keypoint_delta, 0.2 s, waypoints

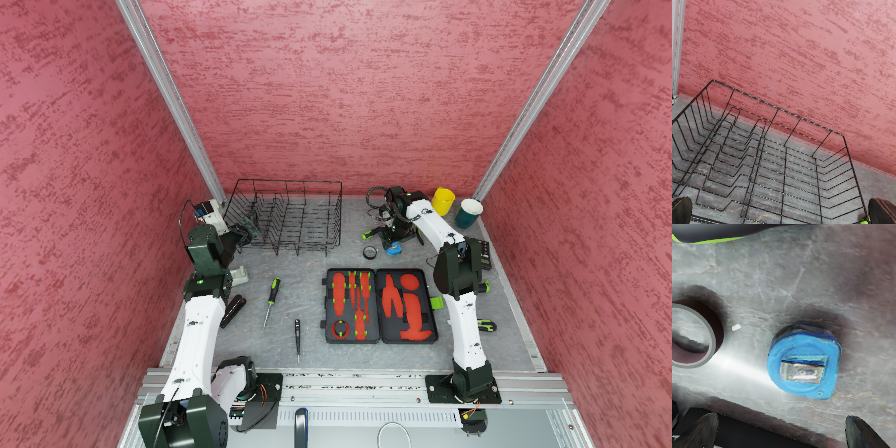R 220 828 566, -2 100 6, 91 0 41, 74. L -269 587 483, 5 21 98, 90 -43 5, 99. Camera 898, 1 78 62, 100 -1 0

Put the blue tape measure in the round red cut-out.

R515488501489499511498500513 L500500500
